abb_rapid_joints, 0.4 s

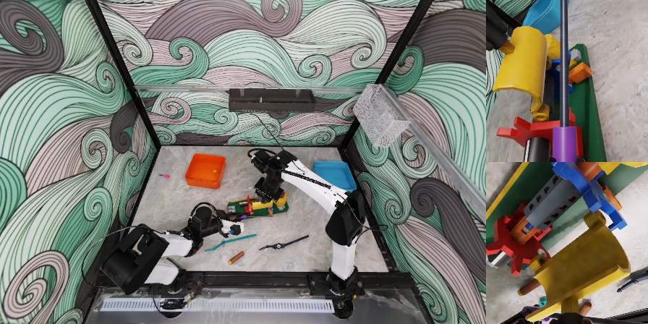R joints 41 112 106 -80 -9 74, 273 -32 163, -4 17 -99, -54 -83 -12, 16. L joints -31 79 10 49 29 56, 228 66 97, 45 -84 -30, -70 -13 -70, 13. Camera -135 54 887, 65 0 -76, 1 -100 1
T_ROB_R: MoveAbsJ [41.2,112.2,106.3,-80.2,-9.2,74.1], vmax, fine, tool0;
T_ROB_R: g_MoveTo 15.7;
T_ROB_L: MoveAbsJ [-31.2,79.0,9.7,49.1,28.6,56.3], vmax, fine, tool0;
T_ROB_L: g_MoveTo 13.3;

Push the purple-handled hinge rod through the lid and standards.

T_ROB_R: MoveAbsJ [41.2,111.9,106.0,-80.2,-9.6,73.6], vmax, fine, tool0;
T_ROB_R: g_MoveTo 0.0;
T_ROB_L: g_MoveTo 0.0;
